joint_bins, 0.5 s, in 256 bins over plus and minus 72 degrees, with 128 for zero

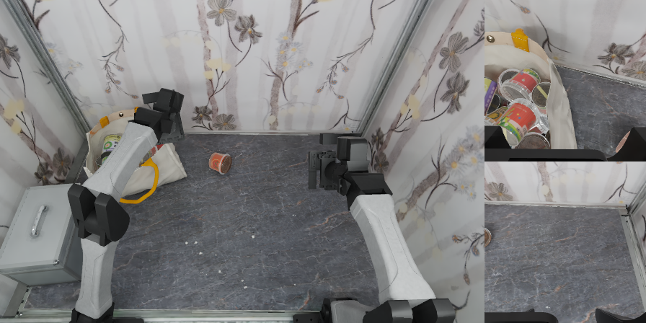R joints 1 72 71 -41 0 -1, 337 -303 231, 75 1 -67, 2 -100 1, 74. L joints -21 128 133 -56 -25 -26, 523 165 202, 69 20 -70, 26 -97 -2, 45. Camera -122 -46 895, 62 -3 -78, -2 -100 2

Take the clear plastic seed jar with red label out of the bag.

128 128 128 128 128 128 254 153 107 103 140 175 171 255
